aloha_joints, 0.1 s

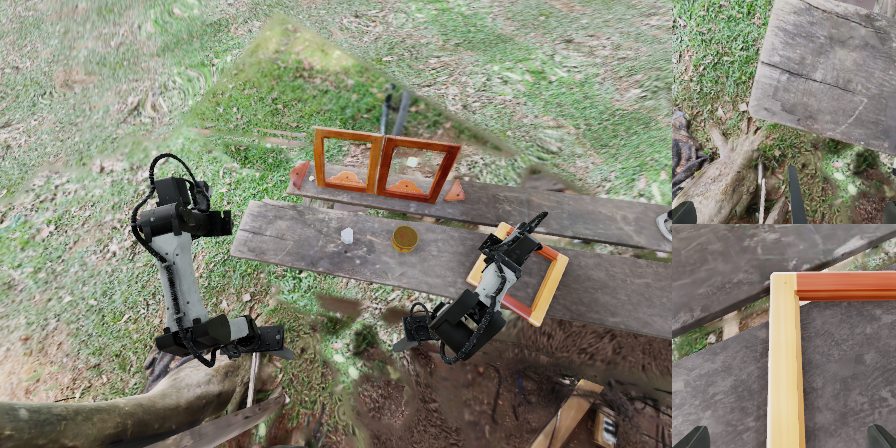R joints -51 63 36 -15 -6 -5, 218 -551 149, 54 -51 -67, -68 -73 0, 79. L joints 13 78 99 -85 7 11, 276 356 320, 46 -1 -89, 1 -100 1, 94. Camera -132 15 1005, 49 -1 -87, -6 -100 -2
[0.233, 1.362, 1.731, -1.478, 0.115, 0.199, 1.00, -0.888, 1.103, 0.634, -0.269, -0.101, -0.088, 0.84]

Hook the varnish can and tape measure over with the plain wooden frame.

done
